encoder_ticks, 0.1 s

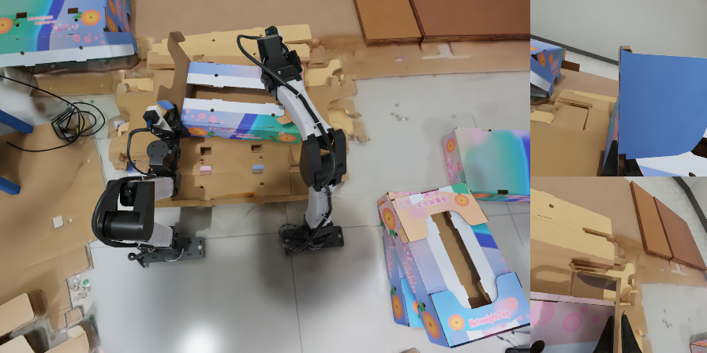R joints 16 110 100 -30 39 -14, 528 -193 265, 75 -44 -50, -10 -82 57, 6. L joints -7 86 21 72 -1 -17, 399 185 225, 99 -10 13, -14 -94 30, 3. Camera -151 -29 1017, 36 -6 -93, -8 -100 3
2226,3294,3187,1702,2492,1893,6,1971,3028,2285,2870,2041,1849,3

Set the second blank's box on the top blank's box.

2226,3294,3187,1702,2492,1893,3,1971,3014,2289,2849,2035,1851,0
